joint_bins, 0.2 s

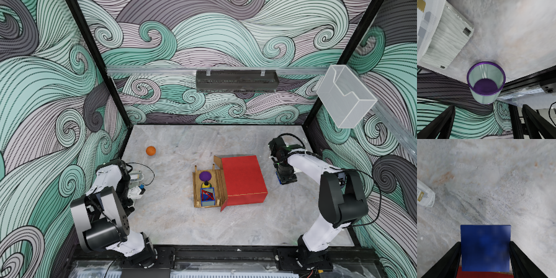R joints 12 100 68 -53 20 92, 328 -293 84, 15 -31 -94, -98 -17 -11, 63. L joints 24 86 54 -68 -26 64, 152 452 93, -33 34 -88, -68 -73 -2, 88. Camera -122 68 884, 65 1 -76, 1 -100 0

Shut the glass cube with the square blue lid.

141 125 154 102 121 97 146 128 127 129 128 129 128 241
